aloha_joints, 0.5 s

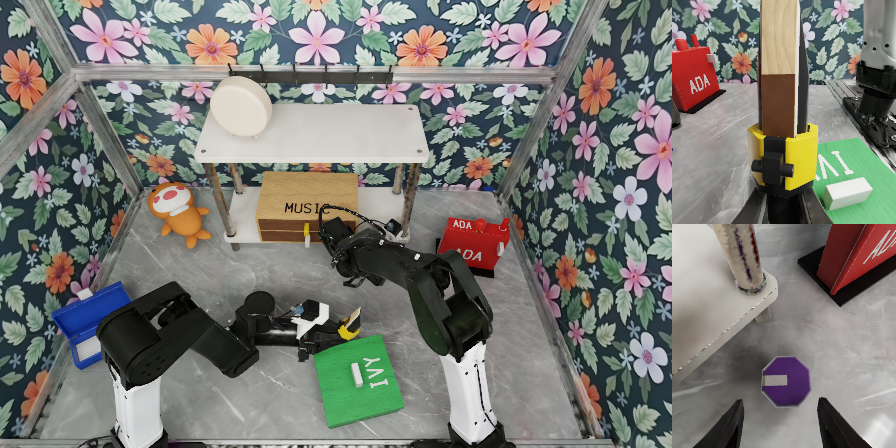R joints 33 120 86 -44 44 74, 428 -171 73, 51 -50 -70, -71 -70 -1, 54. L joints -42 111 32 71 47 5, 216 -63 113, -1 -99 -10, -100 0 1, 21. Camera -130 -44 883, 64 -1 -76, 0 -100 1
[-0.739, 1.938, 0.563, 1.240, 0.819, 0.089, 0.22, 0.576, 2.088, 1.504, -0.760, 0.770, 1.287, 0.57]

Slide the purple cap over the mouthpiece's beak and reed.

[-0.739, 1.938, 0.563, 1.240, 0.819, 0.089, 0.11, 0.531, 2.121, 1.467, -0.645, 0.755, 1.228, 0.58]
